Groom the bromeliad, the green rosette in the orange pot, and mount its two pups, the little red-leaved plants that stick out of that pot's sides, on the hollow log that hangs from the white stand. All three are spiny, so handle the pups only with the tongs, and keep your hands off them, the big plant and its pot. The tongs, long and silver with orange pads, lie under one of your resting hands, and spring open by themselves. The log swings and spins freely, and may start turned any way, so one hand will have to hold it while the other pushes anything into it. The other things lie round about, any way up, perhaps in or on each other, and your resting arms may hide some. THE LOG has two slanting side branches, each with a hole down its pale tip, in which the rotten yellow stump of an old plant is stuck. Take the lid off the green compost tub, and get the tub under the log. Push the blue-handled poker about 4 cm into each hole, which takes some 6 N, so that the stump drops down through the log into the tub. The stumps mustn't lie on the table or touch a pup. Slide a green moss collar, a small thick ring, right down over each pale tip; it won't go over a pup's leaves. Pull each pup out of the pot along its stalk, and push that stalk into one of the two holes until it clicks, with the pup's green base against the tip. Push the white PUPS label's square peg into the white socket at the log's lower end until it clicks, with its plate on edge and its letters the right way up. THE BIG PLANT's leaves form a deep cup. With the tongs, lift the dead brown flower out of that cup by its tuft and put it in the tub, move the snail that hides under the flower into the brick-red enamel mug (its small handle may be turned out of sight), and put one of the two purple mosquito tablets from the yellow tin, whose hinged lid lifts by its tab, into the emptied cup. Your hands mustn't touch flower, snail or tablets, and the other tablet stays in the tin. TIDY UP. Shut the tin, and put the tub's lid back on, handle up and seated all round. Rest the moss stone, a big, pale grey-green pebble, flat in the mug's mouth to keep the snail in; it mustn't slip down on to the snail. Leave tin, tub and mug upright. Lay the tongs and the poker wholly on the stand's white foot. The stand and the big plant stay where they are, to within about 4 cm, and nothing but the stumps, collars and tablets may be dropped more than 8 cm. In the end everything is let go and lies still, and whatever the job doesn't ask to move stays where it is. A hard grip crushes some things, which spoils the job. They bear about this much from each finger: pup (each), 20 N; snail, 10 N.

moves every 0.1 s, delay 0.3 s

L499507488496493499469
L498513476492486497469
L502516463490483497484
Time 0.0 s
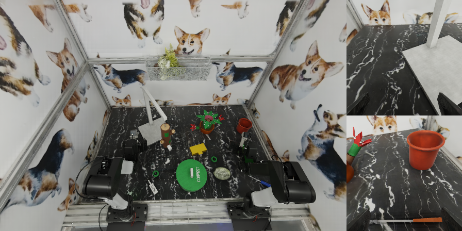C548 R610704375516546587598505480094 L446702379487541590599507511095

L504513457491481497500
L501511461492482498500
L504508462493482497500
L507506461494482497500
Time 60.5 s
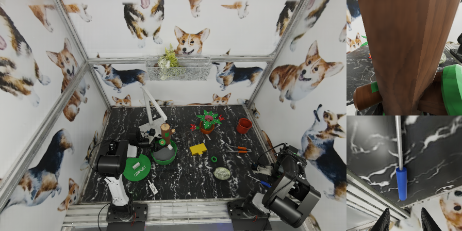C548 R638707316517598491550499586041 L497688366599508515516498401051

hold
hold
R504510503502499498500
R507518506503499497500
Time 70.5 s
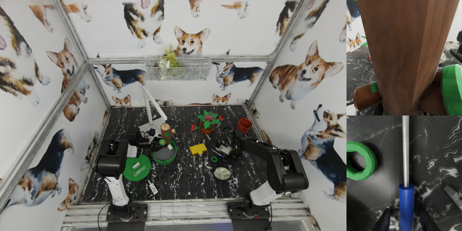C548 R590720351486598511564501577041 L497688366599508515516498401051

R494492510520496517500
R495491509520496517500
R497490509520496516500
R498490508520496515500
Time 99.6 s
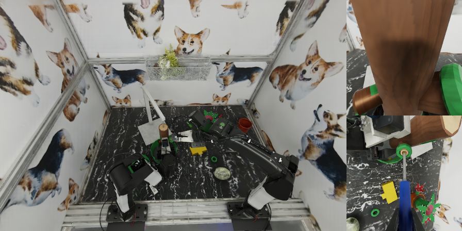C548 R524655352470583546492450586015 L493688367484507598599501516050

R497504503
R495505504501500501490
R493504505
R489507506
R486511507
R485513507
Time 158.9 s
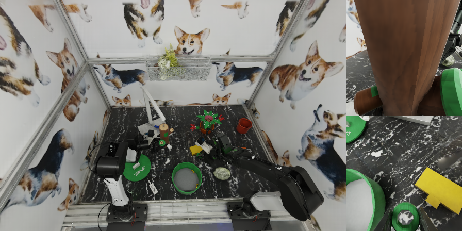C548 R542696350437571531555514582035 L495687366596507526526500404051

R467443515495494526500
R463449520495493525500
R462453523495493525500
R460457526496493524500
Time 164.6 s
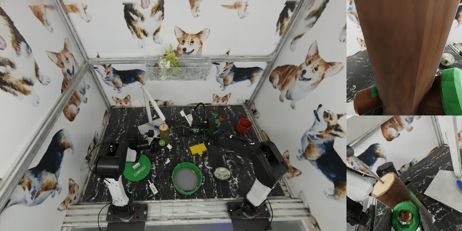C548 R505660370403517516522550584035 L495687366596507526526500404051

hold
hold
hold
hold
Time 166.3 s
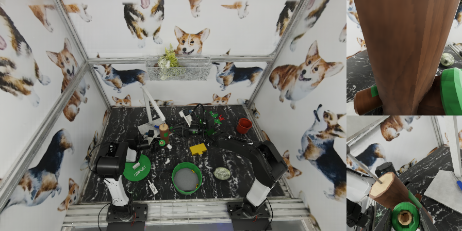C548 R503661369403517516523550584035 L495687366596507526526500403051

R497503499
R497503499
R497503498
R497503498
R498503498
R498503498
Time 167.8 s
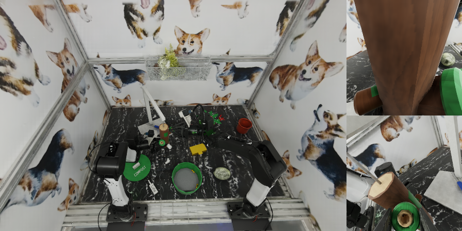C548 R503661370403516517523549584037 L495687366596507527527500404051

R506489505502502502500
R506489505503502502500
R505489504503501502500
R504489503503501502500
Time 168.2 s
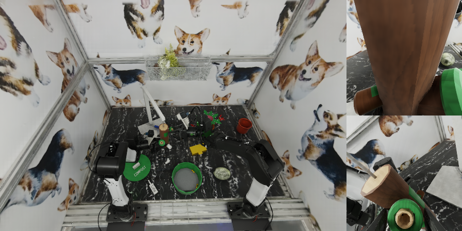C548 R501665368403519514522552582049 L495687366596507526526500404051

R514486500502500501500
R524484496501498500500
R530481495502497500500
R530483495503497500500
R523494501504496498500
R518505506504496496500
R514515517505497494500
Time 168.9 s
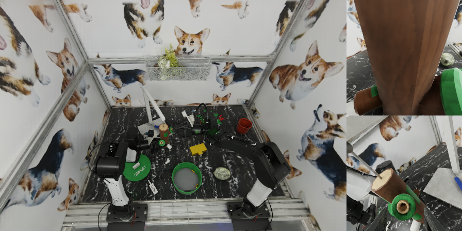C548 R508659370403517517523551583049 L495687366596507526526500403051

R512518527506497493500
R507517526505497494500
R502524528506499493500
R498528528507499492500
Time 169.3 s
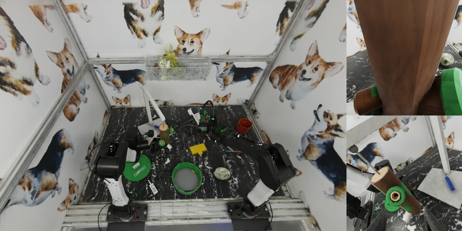C548 R515659373404520518525547585049 L495687366596507526526500403051

R496528530508500491500
R491532532508501490500
R487534531508501489500
R482537531509501489500
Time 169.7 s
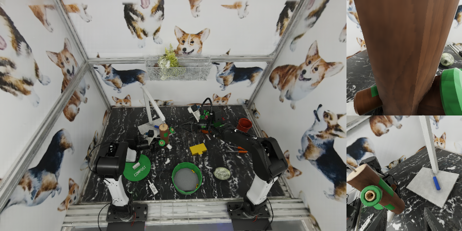C548 R517666382405524519528540587049 L495687366596507526526500403051

R486529521506501491500
R481531516506500491500
R476531515506499491500
R470534519508499490500
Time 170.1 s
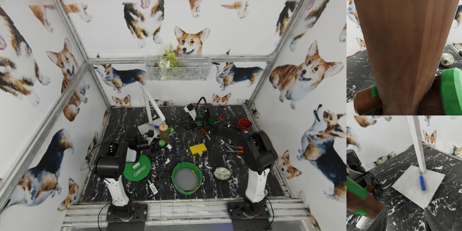C548 R514674392408531524534531589049 L495687366596507526526500403051

R469541519507499489500
R469544518506499489500
R470542518506499489500
R471540517507499490500
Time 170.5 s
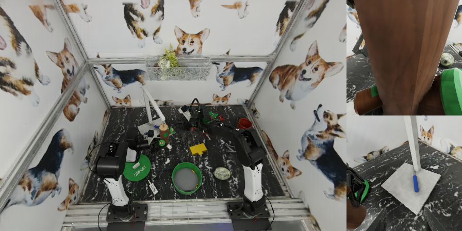C548 R508682397411536527536522591049 L495687366596507526526500403051

R473537515506499490500
R476533512505499491500
R480530510504499492500
R485524506503499494500
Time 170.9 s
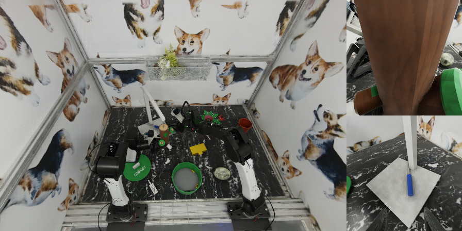C548 R499693403414543529538513592049 L495687366596507526526500403051

R487523504502499495500
R488521503502498495500
R487520503502498495500
R487520502501498496500
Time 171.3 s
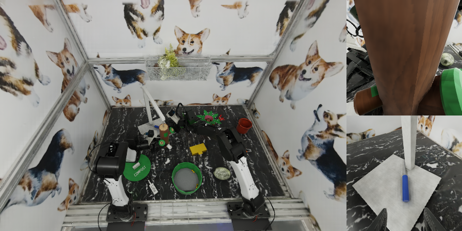C548 R494699406417546532539506592049 L495687366596507526526500403051

R487520500501498496500
R488521500500498496500
R488521500500498496500
R489519500500498497500
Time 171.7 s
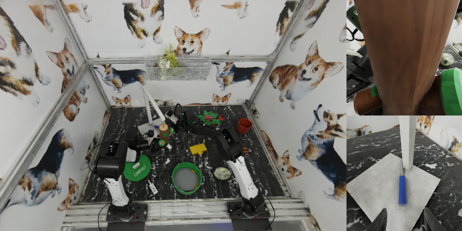C548 R492701408418547533539503592049 L495687366596507526526500403051

R491516498500498497500
R492515497499498497500
R493513497499498498500
R493513497499498498500
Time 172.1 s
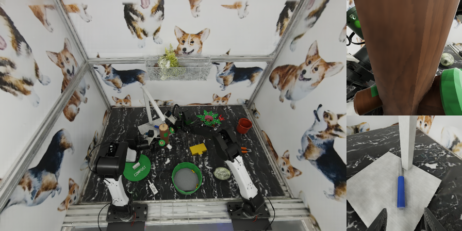C548 R491703409419548534539501592049 L495687366596507526526500403051

R493514496499498498500
R494513496499498498500
R496509496
R499502499
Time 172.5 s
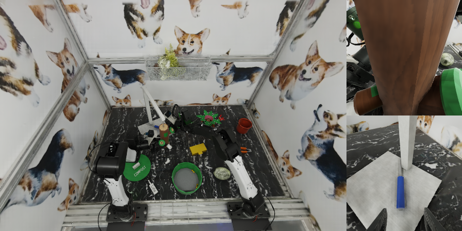C548 R490704410419549534539501592049 L495687366596507526526500403051

R500498501
R500496502
R501497502
R501498501
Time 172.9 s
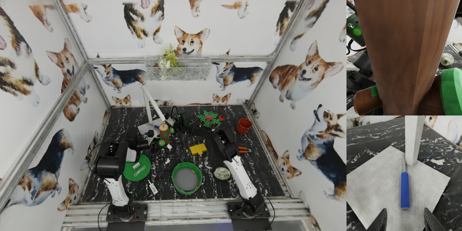C548 R489707408420551532537501593049 L495687366596507526526500403051

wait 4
R494506503500500501494
R489512505499500501494
R488513505499500501489
R487516502499500500492
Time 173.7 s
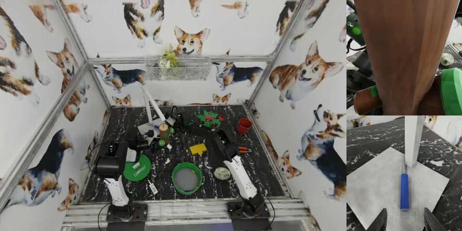C548 R488707408420550532537501593048 L495687366596507526526500403050

R487515499
R486511500
R488509500
R490509500
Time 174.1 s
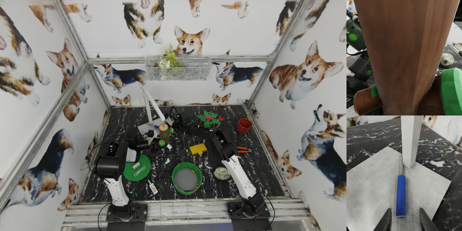C548 R486710411419550532537500593036 L495687366596507526526500403050

R492510500
R492512500
R491513499
R491512498
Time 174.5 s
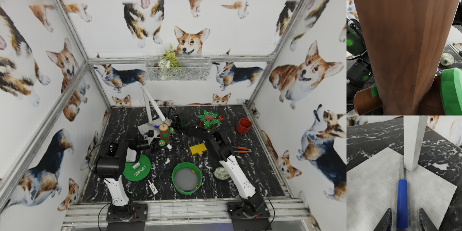C548 R483712412419549533537499593036 L495687366596507526526500403050

R493510497
R495507496
R497506497
R497506497
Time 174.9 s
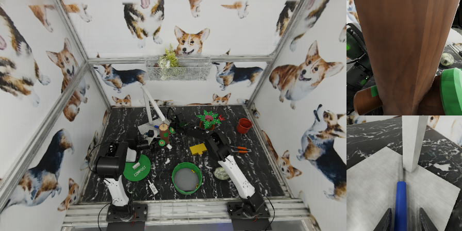C548 R481713412419549533537499593036 L495687366596507526526500403050

R497506497
R497505497
R498504498
R500502499
hold
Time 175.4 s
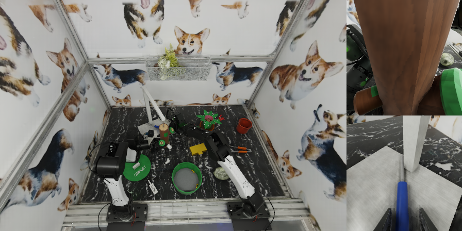C548 R481714412419549532537500593036 L495687366596507526526500403050

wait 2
R501501500500499500495
R501501500500499500495
R501501500500500500490
R501501500500500500490
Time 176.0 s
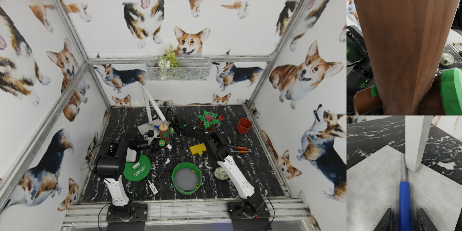C548 R480715412419550532537501593035 L495687366596507526526500403050

R501501500500500500490
R501501500500500500490
R501501500500500500490
R501501500500500500492
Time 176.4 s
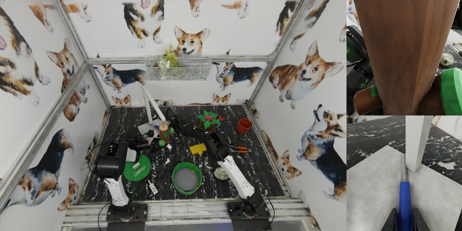C548 R480715411419550532537501593022 L495687366596507526526500403050

R500501500500500500492
R501501500500500500495
R501501500500500500495
R501501500500500500505
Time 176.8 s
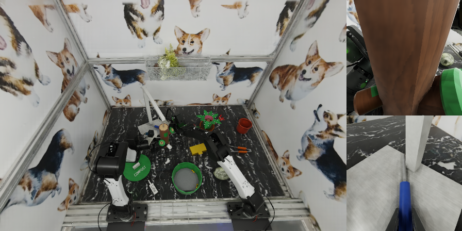C548 R480715411419550532537501593015 L495687366596507526526500403050

hold
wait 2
R499497497501498500500
R499492495501496499500
R500494495502495499500
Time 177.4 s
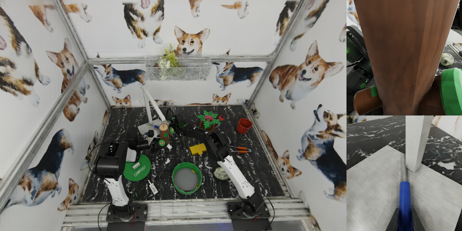C548 R480715412419550532537501593015 L495687366596507526526500403050

R501496497502494498500
R501496498504492498500
R501496499504491498500
R502497502505490498500
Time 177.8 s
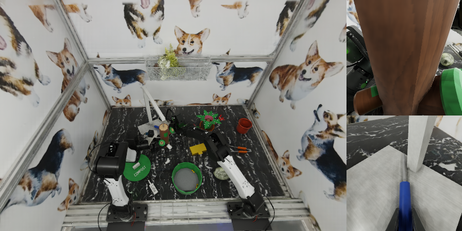C548 R480715411419549531535499594015 L495687366596507526526500403050

R502497504506490498500
R503497504506490498500
R503498504506490497500
R503498503506490497500
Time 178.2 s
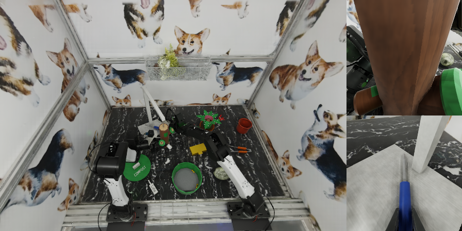C548 R480715410417549527528495596015 L495687366596507526526500403050

R503499503506490497500
R503498503505491498500
R503497505505492499500
R503497505504494499500
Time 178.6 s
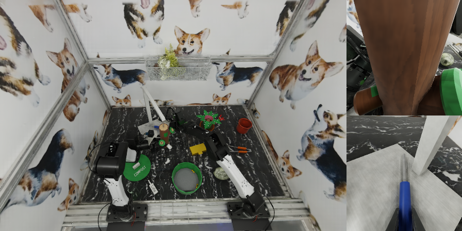C548 R480714412416549522519488597015 L495687366596507526526500403050

R502497505504495500500
R502500503502497500500
R502503501
R502505500
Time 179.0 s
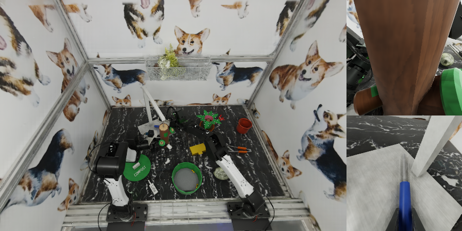C548 R480714414415548519512483598015 L495687366596507526526500403050

R502504500
R502504501
R502505500
R502504500
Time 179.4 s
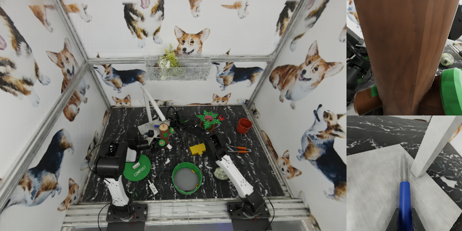C548 R480714414414548519511481598015 L495687366596507526526500403050

R502504501
R502504500
R502504500
R501504500
R501504500
R501504501
R502504500
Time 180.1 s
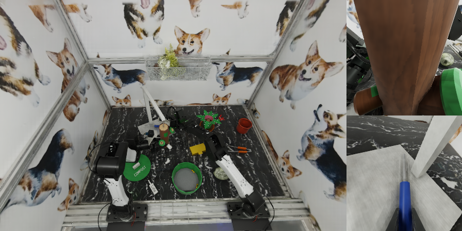C548 R480714414414547518510481598015 L495687366596507526526500403050

R501504500
R502504500
R502504500
R501501500499500499516
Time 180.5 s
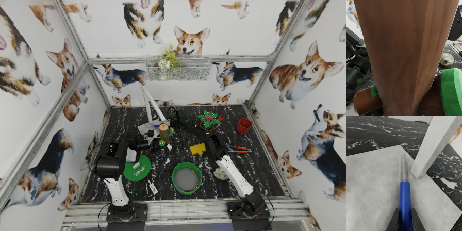C548 R480714414413546518510481598015 L495687366596507526526500403050

R501499500500500500516
R501500499500500500510
R499501498
R499501498
